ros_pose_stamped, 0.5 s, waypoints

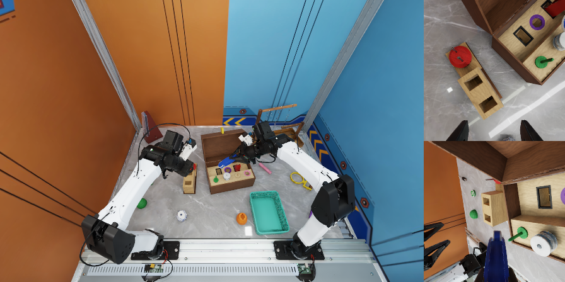R 333 -33 217, 10 77 -63, -3 -63 -77, 19. L 285 173 219, 36 -30 -88, -55 -83 5, 48. Camera -127 59 879, 65 1 -76, 0 -100 -1
right_pose: {position: {x: 0.3325, y: -0.0331, z: 0.2174}, orientation: {x: -0.903, y: 0.035, z: -0.037, w: 0.427}}
right_gripper: {position: 0.0188}
left_pose: {position: {x: 0.2848, y: 0.1727, z: 0.2187}, orientation: {x: 0.930, y: -0.275, z: 0.224, w: 0.093}}
left_gripper: {position: 0.0475}

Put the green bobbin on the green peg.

right_pose: {position: {x: 0.3644, y: -0.0038, z: 0.1371}, orientation: {x: -0.965, y: -0.068, z: -0.118, w: 0.223}}
right_gripper: {position: 0.0000}
left_pose: {position: {x: 0.2788, y: 0.2060, z: 0.2134}, orientation: {x: 0.952, y: -0.214, z: 0.211, w: 0.049}}
